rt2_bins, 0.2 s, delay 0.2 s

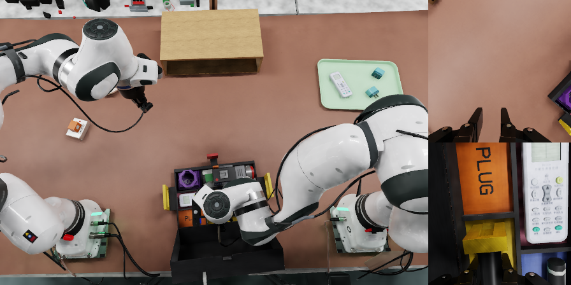R 4 -6 27, 0 -5 -100, 100 5 0, 27. L 345 255 271, -1 1 -100, -70 -71 0, 26. Camera -57 17 1048, 33 0 -94, -2 -100 0

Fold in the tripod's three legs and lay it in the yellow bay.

0 128 128 128 128 128 128 255 128 128 128 128 128 128 183
